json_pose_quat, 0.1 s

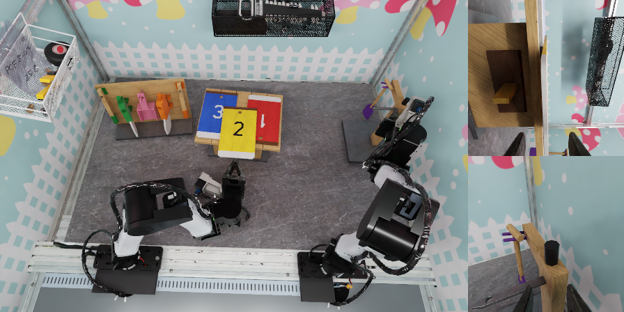R 407 -501 232, 91 -39 -12, -39 -92 -1, 30. L 261 -9 138, 100 -4 0, 0 -1 100, 37. Camera -139 -19 922, 48 2 -87, 4 -100 0
{"right": {"position": [0.407, -0.501, 0.232], "rotation": [0.129, 0.734, -0.152, 0.650], "gripper": 0.030}, "left": {"position": [0.261, -0.009, 0.138], "rotation": [0.508, 0.513, 0.487, 0.491], "gripper": 0.037}}

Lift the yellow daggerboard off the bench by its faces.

{"right": {"position": [0.407, -0.504, 0.250], "rotation": [0.137, 0.715, -0.149, 0.669]}, "left": {"position": [0.261, -0.009, 0.139]}}
